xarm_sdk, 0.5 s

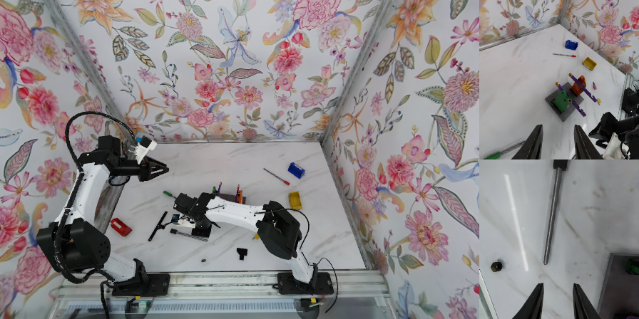R 184 87 89, 8 16 -98, 99 -11 6, 31. L 342 222 292, 34 -81 -48, -76 -54 36, 33. Camera -120 -61 901, 64 0 -77, -1 -100 0
right.set_servo_cartesian([183.5, 86.7, 88.5, 176.5, -9.3, 84.5])
right.set_gripper_position(283)
left.set_servo_cartesian([341.9, 221.6, 292.1, 142.6, -53.1, -23.5])
left.set_gripper_position(305)

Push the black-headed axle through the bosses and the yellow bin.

right.set_servo_cartesian([180.8, 126.0, 61.9, 179.3, -14.7, 76.1])
right.set_gripper_position(282)
left.set_servo_cartesian([341.8, 221.7, 292.1, 142.6, -53.0, -23.5])
left.set_gripper_position(310)
